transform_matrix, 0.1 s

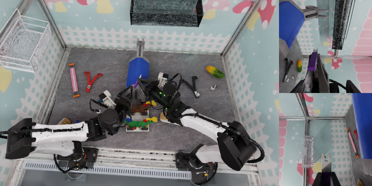R 309 1 254, 65 75 -8, -5 -7 -100, 12. L 234 41 278, 94 -33 -1, 1 -1 100, 56. Camera -145 -12 944, 49 2 -87, 6 -100 1
right matrix: 0.754 -0.050 0.655 0.309 -0.657 -0.068 0.751 0.001 0.007 -0.996 -0.084 0.254; gripper: 0.012
left matrix: 0.334 0.007 0.943 0.234 0.943 -0.012 -0.334 0.041 0.009 1.000 -0.011 0.278; gripper: 0.056

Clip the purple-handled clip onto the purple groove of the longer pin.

right matrix: 0.760 -0.004 0.650 0.306 -0.650 0.004 0.760 0.005 -0.006 -1.000 0.000 0.278; gripper: 0.000
left gripper: 0.055
